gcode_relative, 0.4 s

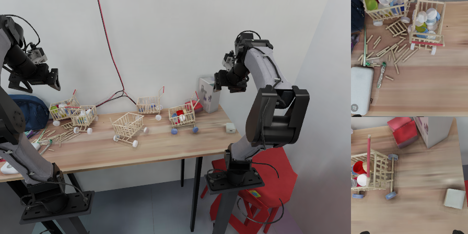R 251 -326 252, 59 9 -81, -4 -99 -14, 72. L 279 346 301, 46 -2 -89, -3 -100 1, 92. Camera -399 -19 610, 80 -13 -58, -16 -99 0

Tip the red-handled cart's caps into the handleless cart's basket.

T1 G91 G1 X1.9 Y27.3 Z-34.5 A8.1 B-9.5 C-2.9 S54.4
